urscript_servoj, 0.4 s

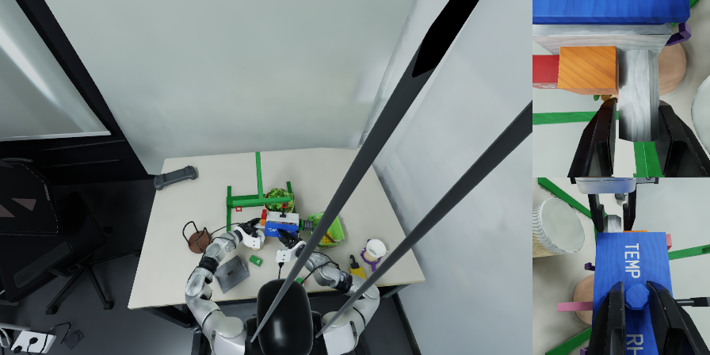R joints -45 -52 42 -36 -10 37 16, 341 -26 178, 76 60 -25, 39 -11 92, 16. L joints -62 49 -53 28 9 -25 -15, 413 53 134, 64 -70 -32, -38 8 -92, 24. Camera -59 41 1023, 62 -3 -78, -6 -100 -1
servoj([-0.7905, -0.9142, 0.7400, -0.6225, -0.1718, 0.6543, 0.2827]) # right
rq_move(206) # right
servoj([-1.0736, 0.8629, -0.9211, 0.4807, 0.1611, -0.4276, -0.2608]) # left
rq_move(181) # left

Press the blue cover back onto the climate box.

servoj([-0.8080, -0.8999, 0.7457, -0.5466, -0.1735, 0.6179, 0.2810]) # right
rq_move(255) # right
servoj([-1.0767, 0.8575, -0.9235, 0.4950, 0.1622, -0.4562, -0.2556]) # left
rq_move(255) # left
